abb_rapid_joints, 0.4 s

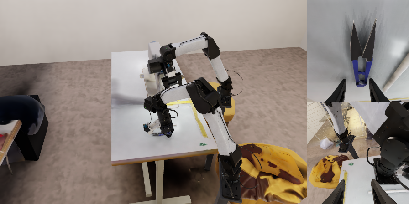R joints 28 121 110 -83 -64 -75, 284 12 226, -44 79 -43, 90 34 -28, 49. L joints -30 124 88 -60 13 -49, 305 89 15, -20 -13 -97, 34 -94 6, 42. Camera 210 951 885, 16 -78 -61, -98 -20 0
T_ROB_R: MoveAbsJ [27.6,120.7,110.4,-82.6,-64.4,-75.1], vmax, fine, tool0;
T_ROB_R: g_MoveTo 48.5;
T_ROB_L: MoveAbsJ [-30.4,124.1,87.5,-59.9,12.6,-49.2], vmax, fine, tool0;
T_ROB_L: g_MoveTo 41.5;

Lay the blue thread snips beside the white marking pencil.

T_ROB_R: g_MoveTo 50.0;
T_ROB_L: MoveAbsJ [-30.4,124.0,87.8,-63.8,12.2,-49.5], vmax, fine, tool0;
T_ROB_L: g_MoveTo 42.1;
